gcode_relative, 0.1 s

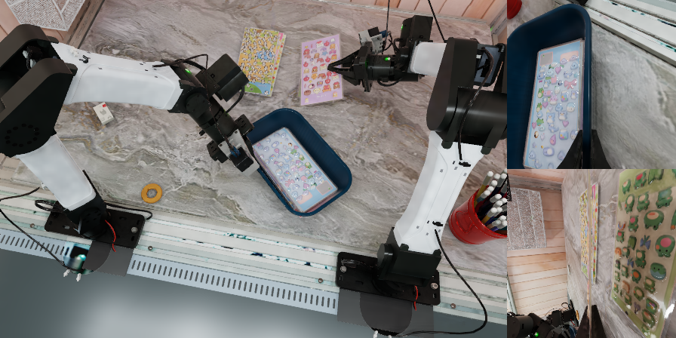R 455 -144 71, 18 91 -37, 0 -38 -92, 1. L 174 -3 61, -26 -66 -71, -66 65 -37, 8. Camera -145 -60 725, 42 8 -91, 18 -98 0

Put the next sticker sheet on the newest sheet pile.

T1 G91 G1 X10.6 Y-0.9 Z-7.2 A0.7 B0.5 C-1.7 S0.0
T2 G91 G1 X0.0 Y0.0 Z0.0 A0.0 B0.0 C0.0 S0.0
